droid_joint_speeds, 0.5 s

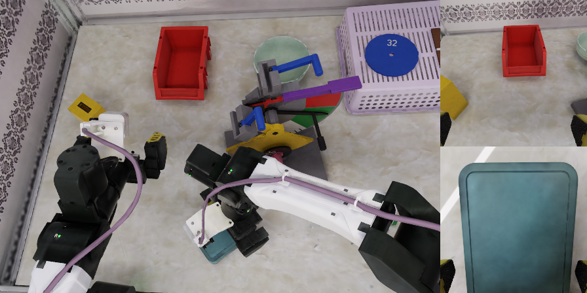R joints 61 127 101 -58 -15 -67, 179 108 48, -17 21 -96, 78 62 0, 93. L joints -6 44 32 -12 -2 1, 302 284 209, 90 -4 -43, -6 -100 -4, 93. Camera -2 15 853, 40 14 -91, 6 -99 -13

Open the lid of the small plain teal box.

[0.00, 0.00, 0.00, 0.00, 0.00, 0.00, 0.00, 0.00, 0.00, 0.00, 0.00, 0.00, 0.00, 0.00]
